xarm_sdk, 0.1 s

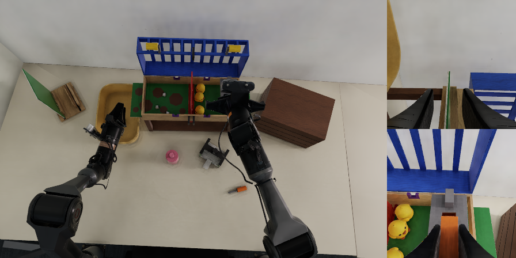R 520 -127 287, 77 3 -64, 5 -100 0, 16. L 500 234 161, 98 -18 -3, 3 -1 100, 26. Camera 195 -3 1002, 28 -2 -96, 5 -100 3
right.set_servo_cartesian([520.3, -127.2, 287.3, 179.9, -50.2, 2.7])
right.set_gripper_position(135)
left.set_servo_cartesian([500.4, 234.2, 161.0, 92.0, -0.4, 79.4])
left.set_gripper_position(221)

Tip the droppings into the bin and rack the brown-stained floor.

right.set_servo_cartesian([520.4, -127.0, 288.3, 180.0, -50.4, 2.7])
right.set_gripper_position(0)
left.set_servo_cartesian([509.5, 225.5, 160.8, 90.5, -0.3, 78.4])
left.set_gripper_position(220)
